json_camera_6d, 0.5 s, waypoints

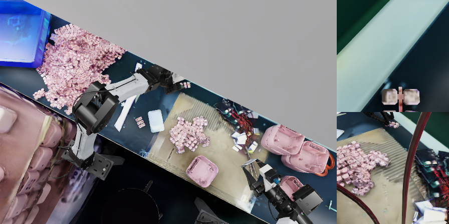R 296 193 836, -48 -68 55, 86 -50 11, 53. L 59 -127 1047, 65 4 76, 18 96 -21, 41. Camera 1014, 0 -21 -98
{"right": {"position": [0.296, 0.193, 0.836], "rotation": [-0.202, -0.528, -0.825, 0.856, -0.505, 0.114], "gripper": 0.053}, "left": {"position": [0.059, -0.127, 1.047], "rotation": [0.734, -0.275, -0.622, 0.185, 0.961, -0.207], "gripper": 0.041}}

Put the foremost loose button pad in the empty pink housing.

{"right": {"position": [0.297, 0.192, 0.836], "rotation": [-0.210, -0.522, -0.826, 0.855, -0.509, 0.104], "gripper": 0.050}, "left": {"position": [0.060, -0.123, 1.056], "rotation": [0.741, -0.278, -0.611, 0.181, 0.959, -0.217], "gripper": 0.041}}
